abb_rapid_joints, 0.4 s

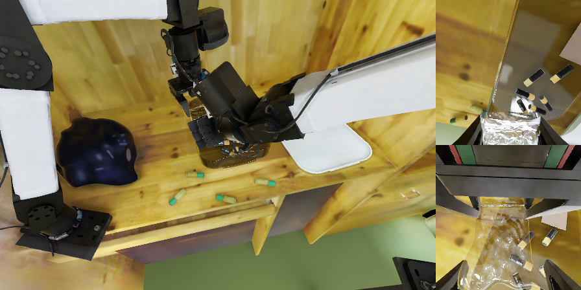R joints 69 120 85 -6 24 17, 266 96 117, 62 50 -60, 64 -77 2, 85. L joints -39 120 110 -80 0 -79, 314 144 127, 0 0 -100, 63 -77 0, 57. Camera -77 -5 439, 64 17 -75, 17 -98 -7
T_ROB_R: MoveAbsJ [68.8,119.9,84.6,-5.7,23.6,17.1], vmax, fine, tool0;
T_ROB_R: g_MoveTo 85.2;
T_ROB_L: MoveAbsJ [-39.1,120.4,109.7,-79.5,0.2,-78.9], vmax, fine, tool0;
T_ROB_L: g_MoveTo 56.5;

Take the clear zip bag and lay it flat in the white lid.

T_ROB_R: MoveAbsJ [68.8,119.9,85.1,-4.5,23.0,17.0], vmax, fine, tool0;
T_ROB_R: g_MoveTo 85.0;
T_ROB_L: g_MoveTo 43.9;
